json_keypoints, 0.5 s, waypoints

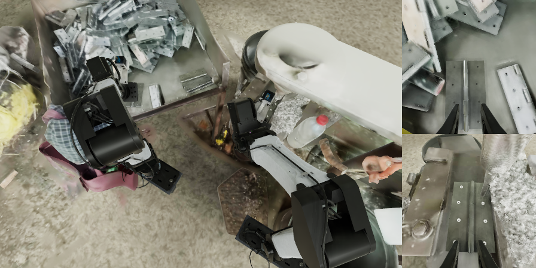R 326 2 83, 75 -3 -66, -3 -100 1, 24. L 193 456 45, 48 25 -84, 50 -86 2, 28. Camera -46 -4 756, 30 19 -93, 53 -85 0
{"right": {"points": [236.1, 5.5, 162.6, 326.7, 24.4, 83.1, 325.4, -19.9, 83.3]}, "left": {"points": [136.1, 425.5, 145.9, 205.4, 435.4, 45.6, 181.3, 476.8, 44.5]}}

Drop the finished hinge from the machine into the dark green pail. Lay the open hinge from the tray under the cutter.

{"right": {"points": [236.2, 5.6, 161.8, 326.7, 23.7, 82.2, 325.4, -19.3, 82.5]}, "left": {"points": [134.5, 424.4, 143.6, 203.6, 435.7, 43.3, 178.9, 477.3, 42.6]}}
